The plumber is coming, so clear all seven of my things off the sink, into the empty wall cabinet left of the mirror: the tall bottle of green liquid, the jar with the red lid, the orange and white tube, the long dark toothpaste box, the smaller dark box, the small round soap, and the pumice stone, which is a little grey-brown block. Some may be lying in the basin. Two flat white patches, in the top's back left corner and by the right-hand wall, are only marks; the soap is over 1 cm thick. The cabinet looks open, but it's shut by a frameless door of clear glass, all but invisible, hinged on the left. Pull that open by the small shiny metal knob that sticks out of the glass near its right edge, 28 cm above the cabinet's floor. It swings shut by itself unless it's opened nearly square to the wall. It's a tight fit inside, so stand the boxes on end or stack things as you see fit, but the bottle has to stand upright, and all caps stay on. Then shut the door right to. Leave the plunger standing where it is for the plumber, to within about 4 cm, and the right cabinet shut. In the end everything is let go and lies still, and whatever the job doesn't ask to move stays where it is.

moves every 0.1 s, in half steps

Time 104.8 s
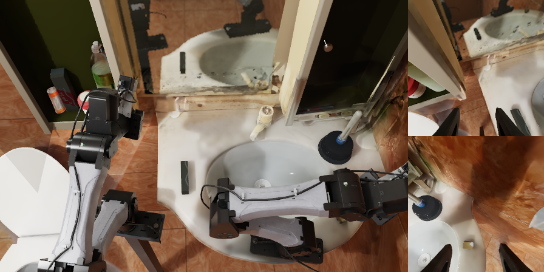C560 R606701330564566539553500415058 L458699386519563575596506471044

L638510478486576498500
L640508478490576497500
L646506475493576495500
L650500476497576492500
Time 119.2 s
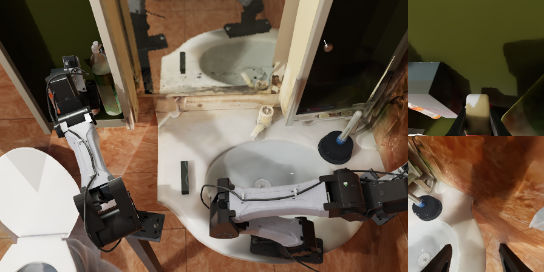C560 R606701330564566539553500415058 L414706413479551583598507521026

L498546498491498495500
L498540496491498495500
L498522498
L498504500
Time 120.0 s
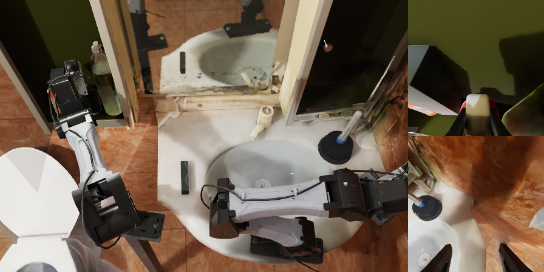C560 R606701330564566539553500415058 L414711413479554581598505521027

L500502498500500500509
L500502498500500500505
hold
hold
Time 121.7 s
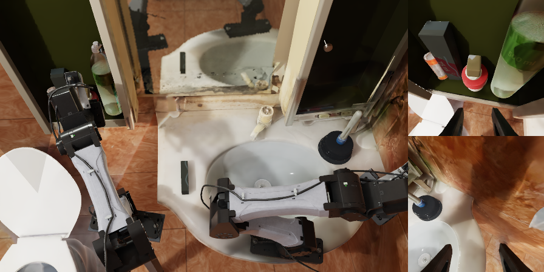C560 R606701330564566539553500415058 L422703392478561576597505524035

L624542381440500473500
L628558387432504473507
L617560388430500475507
L612570399425500481509
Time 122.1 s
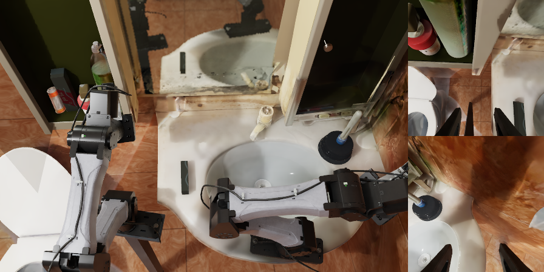C560 R606701330564566539553500415058 L448710379498581558600496508042

L616574412420504486506
L617578440419500494505
L616576465423496500500
L613580485430492503500
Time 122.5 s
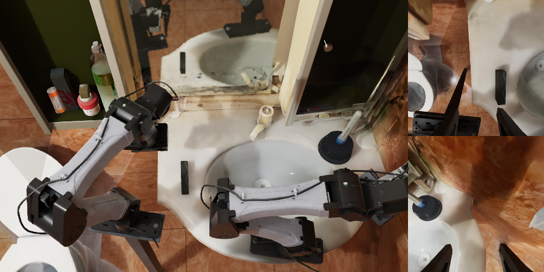C560 R606701330564566539553500415058 L469725372501598520600499501047

L614582495437492500500
L595580502451492498500
L581576502461494497500
L551562491472496500500
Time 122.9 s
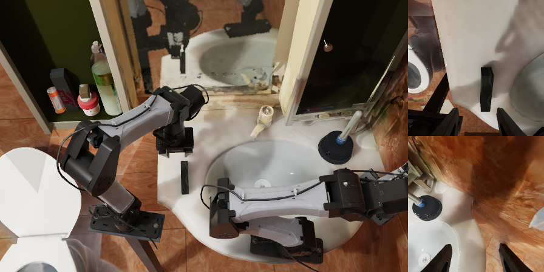C560 R606701330564566539553500415058 L482742373497600495600503504047

L530550480476498501500
L513526478484498502500
L501514476484498504500
L492508473485498506500
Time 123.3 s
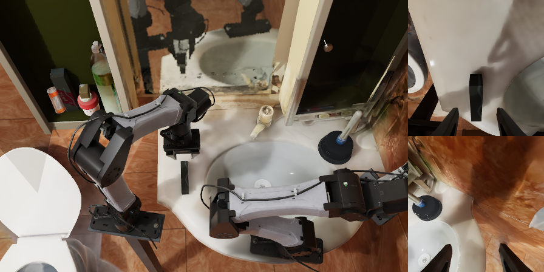C560 R606701330564566539553500415058 L486746374499600493600501504047

L490506471485500506500
L490504469485500506500
L488504469485500506500
L488504469485500508500
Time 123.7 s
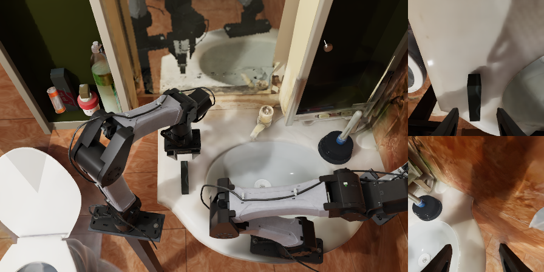C560 R606701330564566539553500415058 L487747374500600492600500504047

L486502472487500508500
L485500476489500507500
L488498483493500505500
L491498491495500505500
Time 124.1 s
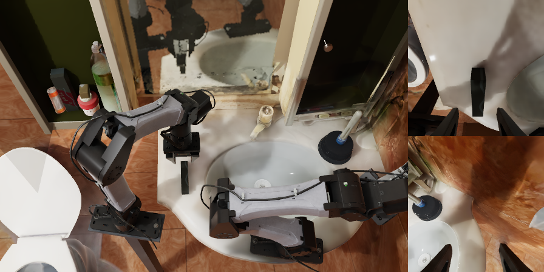C560 R606701330564566539553500415058 L485747371497599487600503504047

L494498497
L498500500
hold
L502498504
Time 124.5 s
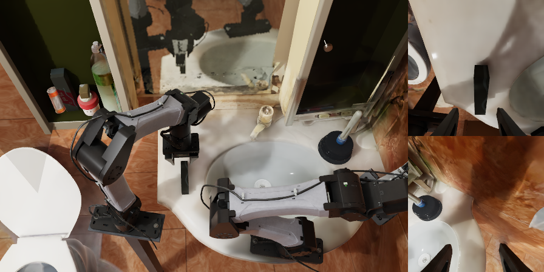C560 R606701330564566539553500415058 L485747370496599485600505504047

L502498504
L503498506
L501498504
L502498504
L502498504
L502498504
L514518514507500493500
L525540523513502488500
L522564513511502491500
L514582500505502493500
L509572495503502496500
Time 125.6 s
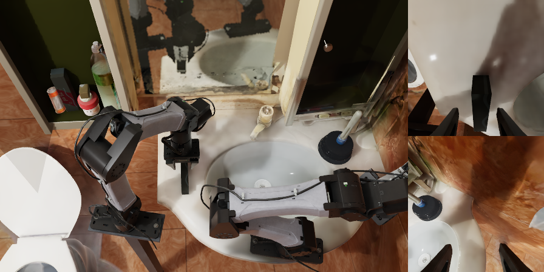C560 R606701330564566539553500415058 L485756369496599485600505503047

L508558497503500496500
L513534504505500493494
L515520506505500493494
L515512506505500493489
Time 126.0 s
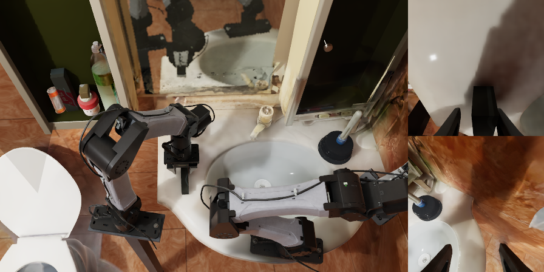C560 R606701330564566539553500415058 L485760368496599486600505503041

L511510505503500496489
L508510503503500496489
L508510503503500496489
L508508501502500498489
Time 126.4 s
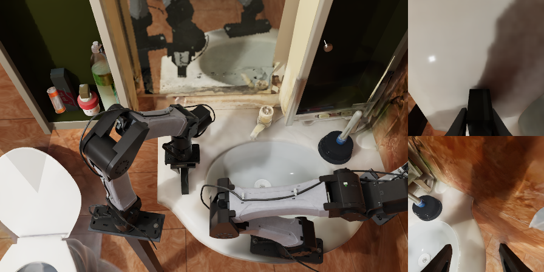C560 R606701330564566539553500415058 L485761369497599487600503503025

L506504501502500498489
L502502500502500500489
L500502500500500500489
L500502500500500500491
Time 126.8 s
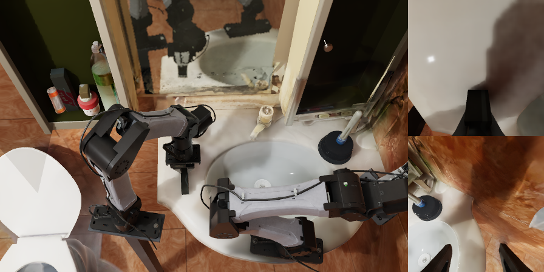C560 R606701330564566539553500415058 L486761369498599487600503503016

L500502500500500500491
L500502500500500500494
L494482499500502502495
L489462495499502504504
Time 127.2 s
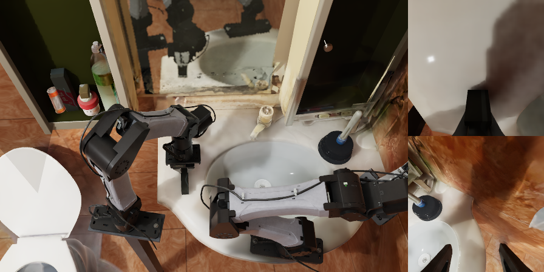C560 R606701330564566539553500415058 L486761369498599487600503503016

L478422499505504505500
L468386504509506507500
L447346509525508505500
L422330508537510503500
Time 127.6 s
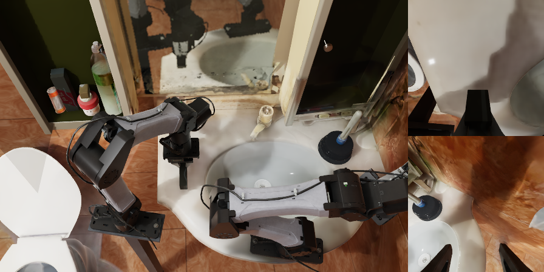C560 R606701330564566539553500415058 L485748369500600493600501502016

L386334495545510506500
L367342489550512510500
L364352493558514511500
L367358503562518510500
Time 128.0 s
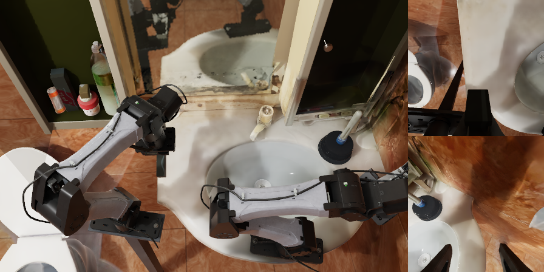C560 R606701330564566539553500415058 L469725370504598520600496499016

L370358525570512509500
L374358543574506511500
L380358556578502514500
L391354565581502518500
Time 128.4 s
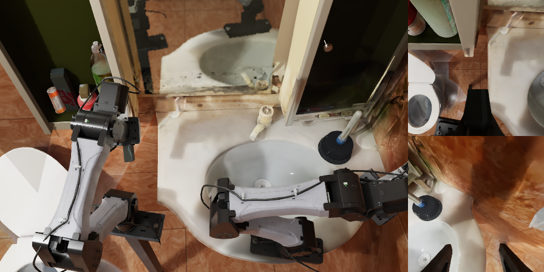C560 R606701330564566539553500415058 L447709376498587549600498508016

L399342576589504519500
L402326583596506524500
L391312581601504531500
L385302575602504539500
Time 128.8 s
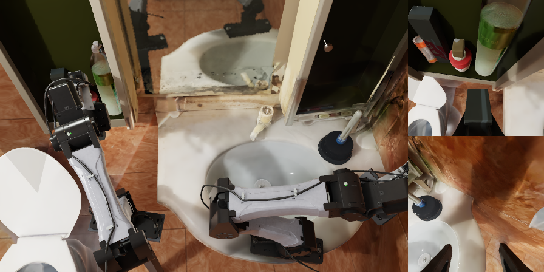C560 R606701330564566539553500415058 L427693385485566574598497522016

L378306566594500542500
L373316559585498546500
L391348559568500540500
L407372558555500537500
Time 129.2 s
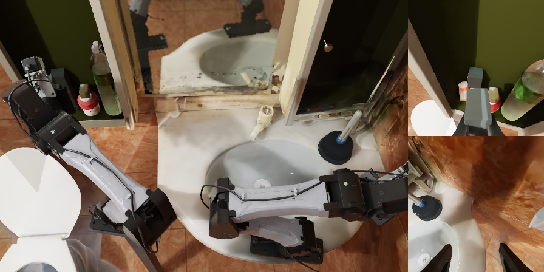C560 R606701330564566539553500415058 L406678392472541587595499531016

L447402559540506529500
L473424558531510522500
L493434537525508519500
L503436520523506519500
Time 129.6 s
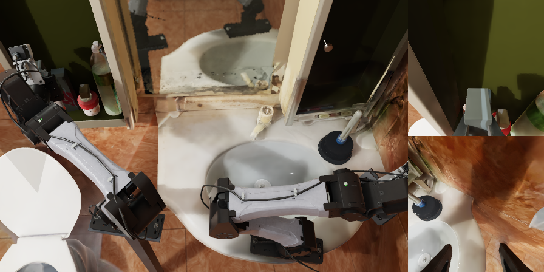C560 R606701330564566539553500415058 L398675402473532591596499528016

L503438506521504520500
L504442501518502518500
L504448499516502516500
L506450499514502514500
